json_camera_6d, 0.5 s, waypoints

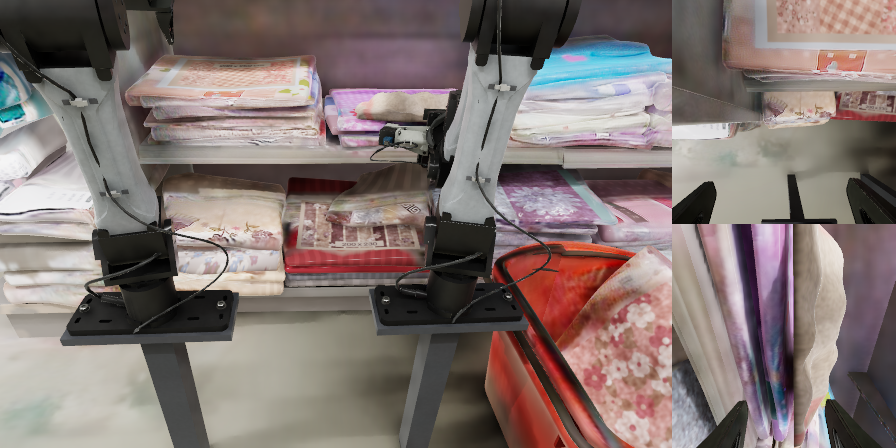R 188 -189 818, -5 -47 88, 5 -88 -46, 56. L -296 -281 613, -7 49 87, 100 -1 9, 92. Camera 319, 3 -84 -54
{"right": {"position": [0.188, -0.189, 0.818], "rotation": [-0.998, -0.021, -0.065, 0.049, -0.885, -0.464], "gripper": 0.056}, "left": {"position": [-0.296, -0.281, 0.613], "rotation": [-0.053, -0.873, 0.485, 0.996, -0.011, 0.089], "gripper": 0.092}}

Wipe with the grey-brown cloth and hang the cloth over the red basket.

{"right": {"position": [0.183, -0.191, 0.816], "rotation": [-0.997, 0.006, -0.081, 0.033, -0.877, -0.480], "gripper": 0.055}, "left": {"position": [-0.296, -0.282, 0.613], "rotation": [-0.053, -0.873, 0.485, 0.996, -0.011, 0.089], "gripper": 0.092}}
